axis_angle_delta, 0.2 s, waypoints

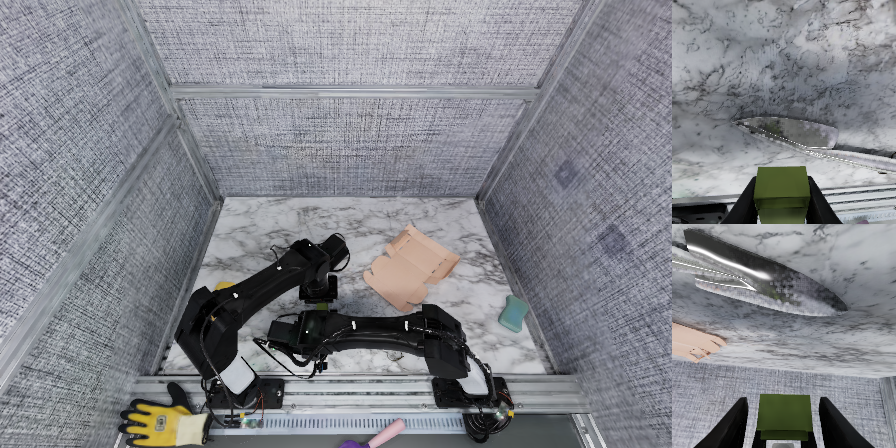R 177 100 111, 67 -7 -74, 0 100 -9, 52. L 217 101 120, 4 -8 -100, -1 -100 8, 32. Camera -126 64 882, 63 -1 -77, -1 -100 0

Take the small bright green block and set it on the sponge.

right gripper: 4.8
left position: 0.0 0.0 0.0; rotation: 0.70 -0.66 0.27 0.1; gripper: 0.0
